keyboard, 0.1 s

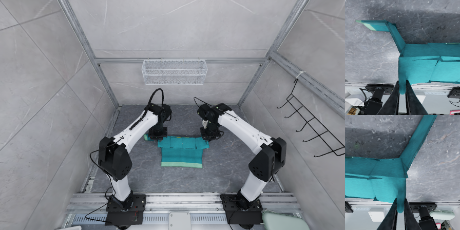R 208 634 336, 3 100 -5, 100 -2 5, 11. L -79 635 336, -3 100 -6, 100 3 2, 11. Camera 799, 0 77 64, 100 0 0

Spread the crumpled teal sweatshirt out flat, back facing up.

R> f1 s12 x11 L> s12 x11
